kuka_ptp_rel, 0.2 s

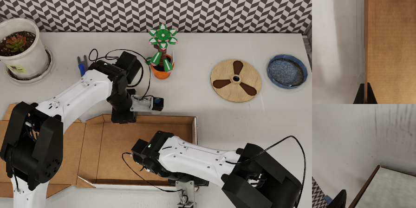R joints 56 115 74 -75 21 -112, 193 -126 32, 7 -54 -84, 13 84 -53, 52. L joints -27 125 98 -59 11 63, 371 75 35, -3 -21 -98, -100 3 3, 3. Camera -1 -5 851, 46 1 -89, 1 -100 0

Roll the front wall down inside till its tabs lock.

R: PTP_REL {A1 1.14, A2 0.22, A3 6.97, A4 -6.97, A5 -1.20, A6 2.15}
R: GRIP(52.1)
L: GRIP(0.0)
